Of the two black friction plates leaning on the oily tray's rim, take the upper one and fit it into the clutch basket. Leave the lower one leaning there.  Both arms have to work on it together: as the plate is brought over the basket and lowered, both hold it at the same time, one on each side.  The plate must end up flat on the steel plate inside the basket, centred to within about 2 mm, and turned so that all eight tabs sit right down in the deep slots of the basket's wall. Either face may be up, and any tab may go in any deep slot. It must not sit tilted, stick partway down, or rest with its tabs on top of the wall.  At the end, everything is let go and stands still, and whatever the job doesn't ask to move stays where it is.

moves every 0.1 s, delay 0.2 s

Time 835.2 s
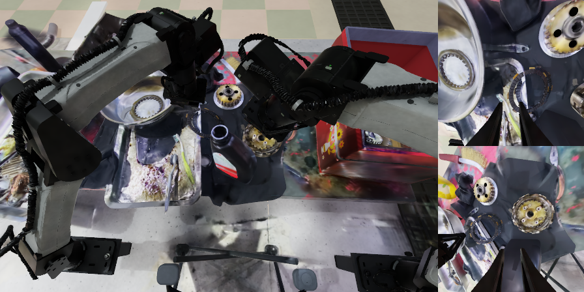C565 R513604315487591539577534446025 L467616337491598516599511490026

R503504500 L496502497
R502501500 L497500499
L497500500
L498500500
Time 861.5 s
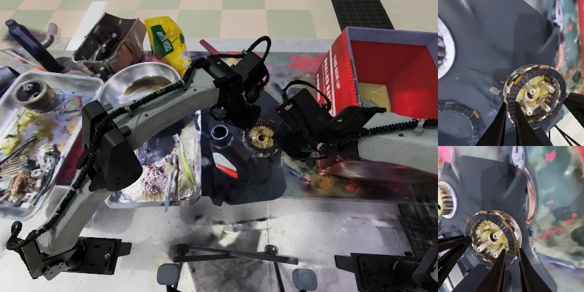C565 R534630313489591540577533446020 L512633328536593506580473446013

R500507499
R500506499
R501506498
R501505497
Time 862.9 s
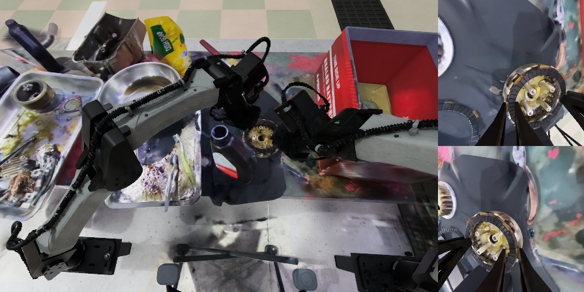C565 R534631314488591540577534446020 L512633328536593505580473446013

L501497501
L501498501
L501498501
L501497502
L501498501
R501500499500500500495 L501498501
R501500498500500500495 L501498501
R501500498500500500491 L501498501
R501499499500500500492 L501498501
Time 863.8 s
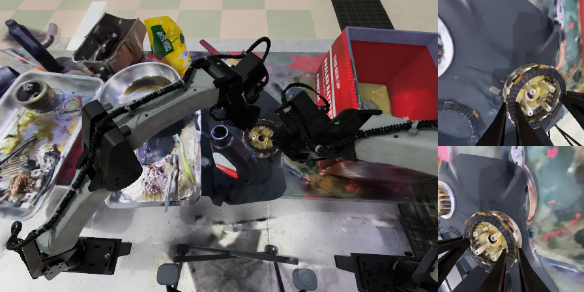C565 R534632313489591540577533446017 L512633328536593505579473446013

R501499499500500500494 L501498501
R501499499500500500495 L501498501
R502499500500498501495 L500498501500498500500
R502499501500497501505 L499499499500497501500
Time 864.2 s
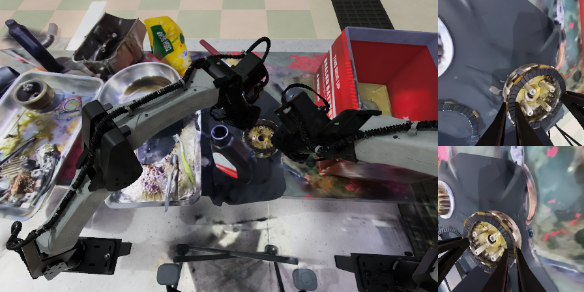C565 R534632313488591540577534446013 L512633328536593505579473446013

R502499500500497501500 L499498499500497501500
R502499499499497501500 L500498499500497501500
R502498499499497501500
R502498499499497501500
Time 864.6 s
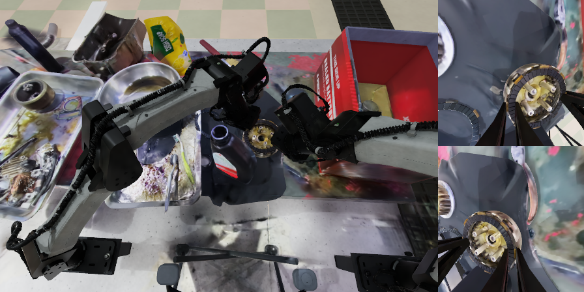C565 R534632313488591541577534446013 L512633328535594505580473446013

R502498499499497501500
R502498499
R501498499
R501498500
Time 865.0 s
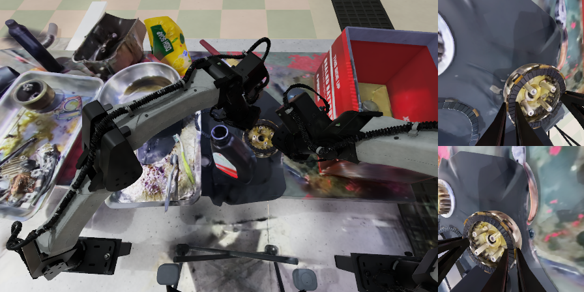C565 R534632313486591540578535447013 L512633327534594505581473447013

L500499502
hold
hold
hold
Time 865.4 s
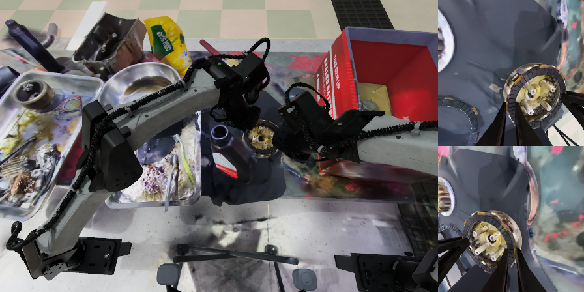C565 R534632313485591539578535448013 L512633327534594505581473448013

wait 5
R500495500 L500496501
R500492500 L500493500
R500493501 L500494501
R499496501 L500497501
R500499503501499499500 L500500501501498500500
R501500503501497499500 L501501500501497500500
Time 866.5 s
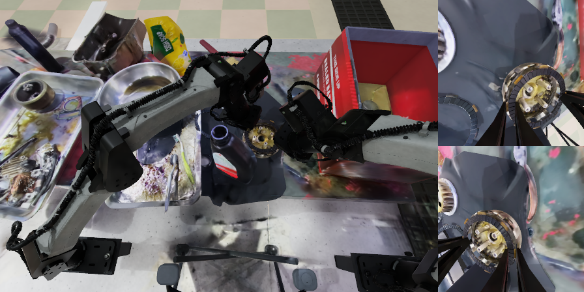C565 R534630313485591540578536449013 L512631327534594505581473448013

R501501503501497499500 L500502501501497500500
R501501503 L500502501
R500504502 L500505500
R500506501 L500507500
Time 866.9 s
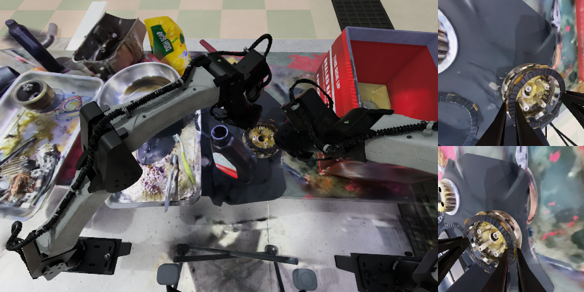C565 R534629313484590540579536450013 L512630327534594506582473449013

R500507501 L499507500
R500507500 L499508500
R500507500 L500508500
R500507500 L500508501
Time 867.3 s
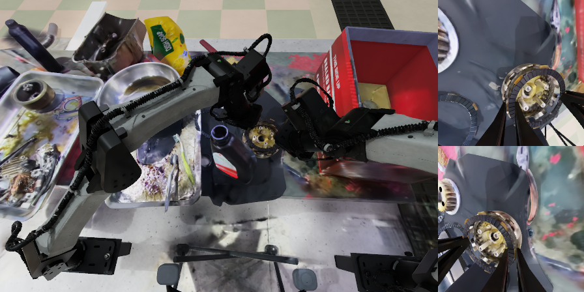C565 R535629313484590540579536451013 L512630327535594507582473449013

R500507500 L499508501
R500507500 L500508501
R500507500 L500508501
R500507500 L500508501
R500506500 L500507500
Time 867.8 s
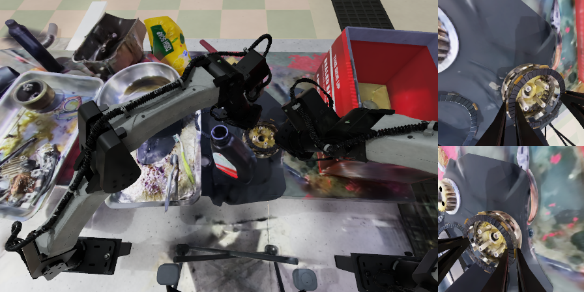C565 R535629313484590540579536451013 L512630327534594507582473449013

R500505501 L499506501
R499504501 L499504501
R499503501 L498503502
R498502501 L498502501
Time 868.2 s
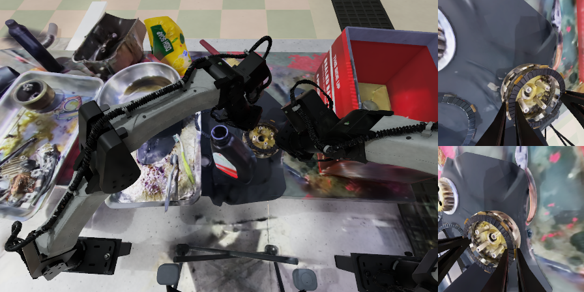C565 R535630313485590540580535451013 L513631326535593507582473450013

R498502501 L498502501
R499501501 L499502501
hold
hold
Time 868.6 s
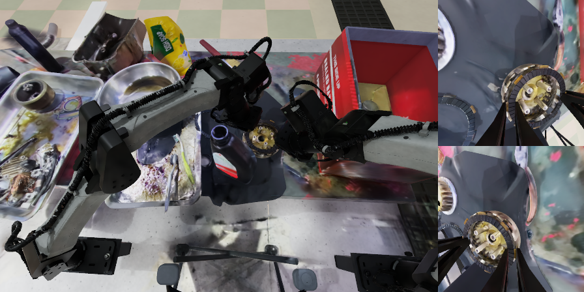C565 R535631313485590540580535451013 L513632327535594507582473450013

hold
R499500501 L499501500
R498500501 L498501500
R498500501 L498501500
R498500501
R498499501
R499498501
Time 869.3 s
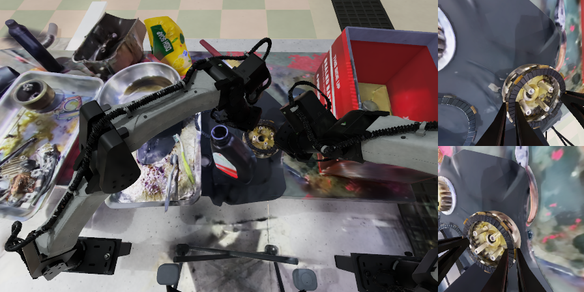C565 R535632313485590540580535451013 L512632327534594507582474450013

R499498501
R499498502
R499497501
R499497501
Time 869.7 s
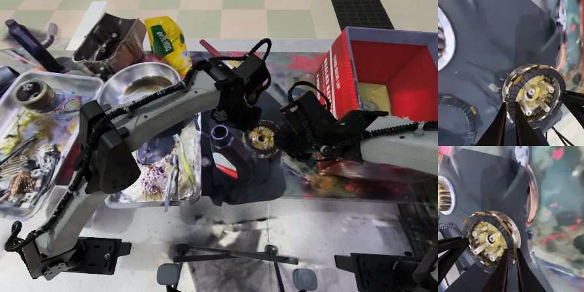C565 R535632313485591540580535451013 L512633327534594507582474450013

R500497501 L500498499
R500498501
R500498501
R500498501
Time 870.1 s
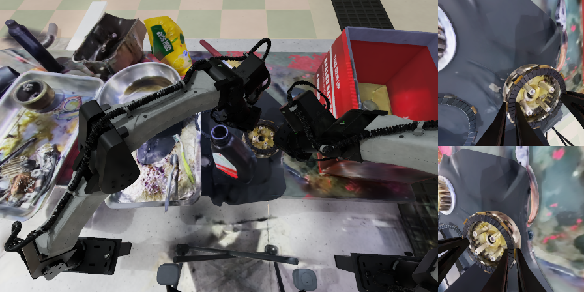C565 R534632314485591539580535451013 L512633327534594507583474450013

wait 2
R500499501500500500514 L500499499499500500514
R500499501500500500510 L500499499499500500510
R499499501501500501505 L500499499499500500505
hold
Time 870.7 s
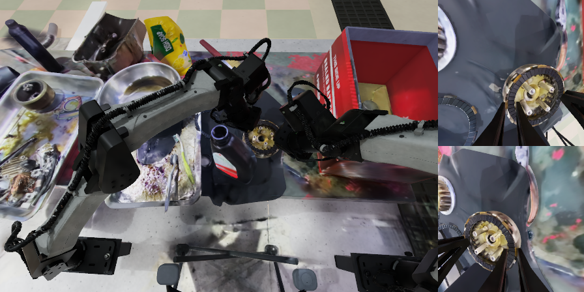C565 R535632313485591539580534451020 L512633327534594507582474450021

L502498501
L502498501
L502499502
hold
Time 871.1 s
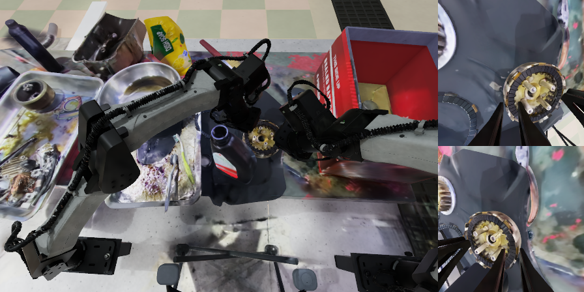C565 R535632314485591539580534451022 L512632326533594507583474450023

L501502501
L501502500
L501503500
L500504499
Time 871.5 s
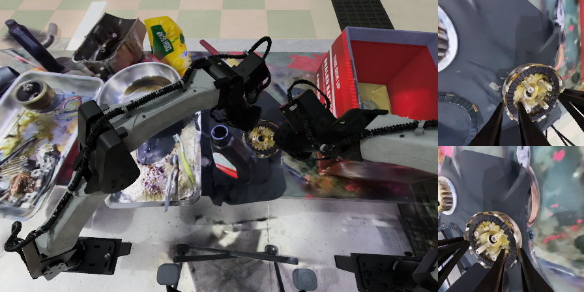C565 R534631314485590540580535451022 L512631327534594507582474449023

R502501498 L500504500
R502501498 L500504500
L500504500
L499505499
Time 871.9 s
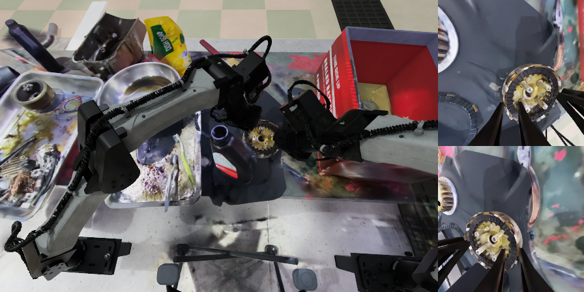C565 R534632314484590540580535451022 L512631327534594508582474449023

L499506499
L499506499
L499506499
L499505499
R499490500 L499497499
R500482500 L498489499
R500470501 L493478500
R499458502 L488472501
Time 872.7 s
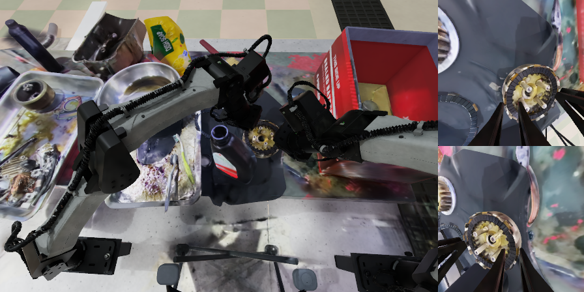C565 R534632314485590540580535451022 L512630327534594508582474449023

R499449506 L475470501
R502447506 L465463504
R505464502 L470468504
R507481498497500498500 L480469501
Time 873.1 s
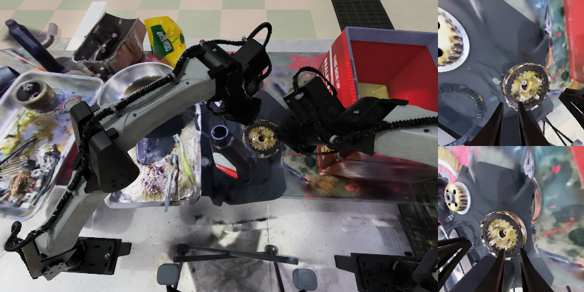C565 R533621315483589542579537452022 L510624328534594507583474450023

R506494495496499497500 L492476497502503498500
R504496496497499498500 L496484494501503499500
R501494499 L498488493500503499500
R500493501 L498487494501503499500
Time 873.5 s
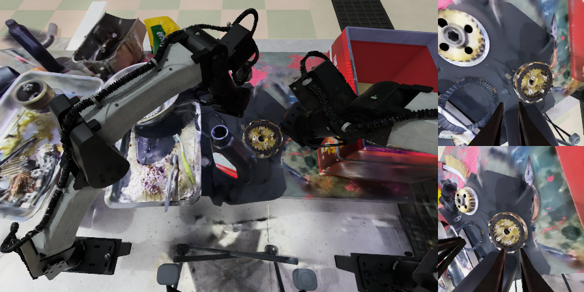C565 R535616315484590541579536451022 L503619331533594508584475453023

R500493501 L499487495501502498500
R499495501 L500488496
L502492499
L503498500
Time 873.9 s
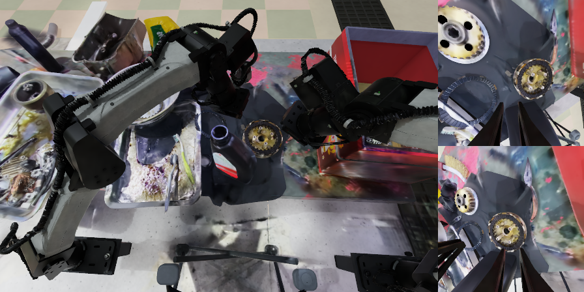C565 R535614315485590540580535451022 L502617329533594507584475451023

L503503501
L502504501
L502504501
L502504501
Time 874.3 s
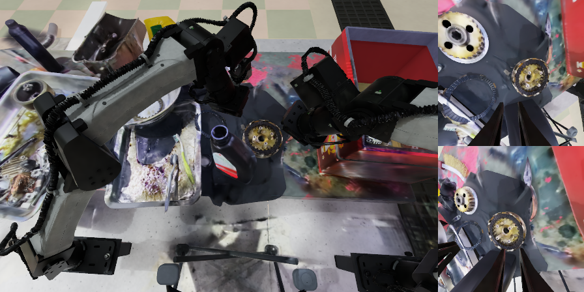C565 R535614315485591540580535451022 L502614329534594508583474451023

L502503502
L502503502
L502502502
L502503502
L501503501
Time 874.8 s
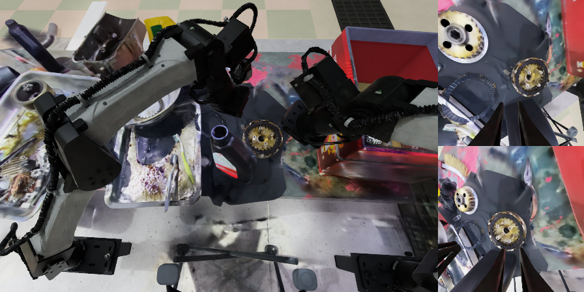C565 R535614315485591540580535451022 L503615329534594508583474451023

L500503501
L500503500
L500503500
L500503500
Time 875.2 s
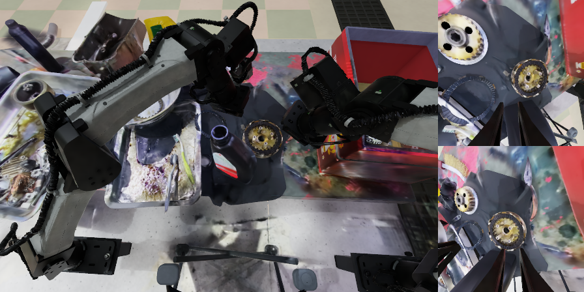C565 R535614315485591540580535451022 L503615329535593508583474450023

L499503500
L500503500
L499503500
L500503500
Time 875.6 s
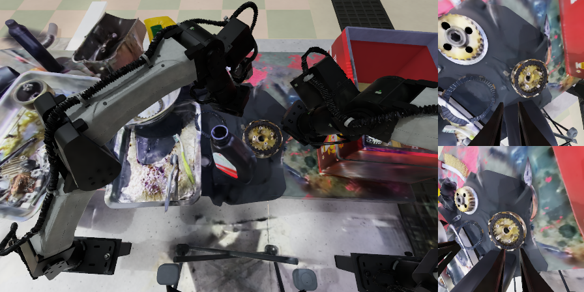C565 R535614315485591540580535451022 L503615329535593508583474450023

L500503500
L500503500
L499503500
L500503500
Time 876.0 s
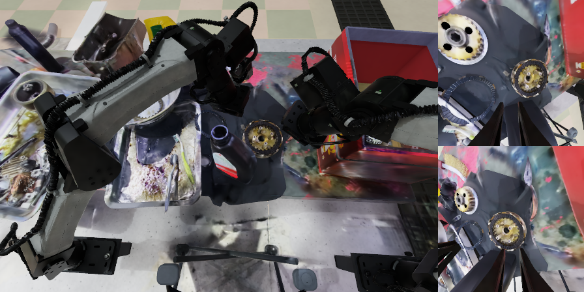C565 R535614315485591540580535451022 L503615329535593508583474450023

L500503500
L500503500
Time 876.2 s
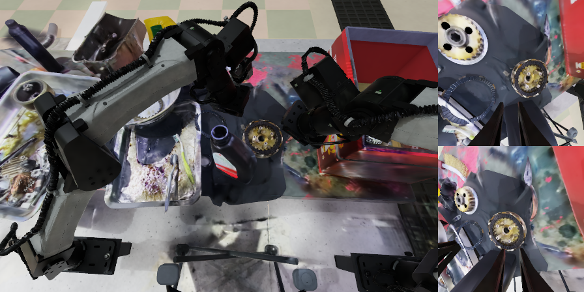C565 R535614315485591540580535451022 L503615329535593508583474450023

done
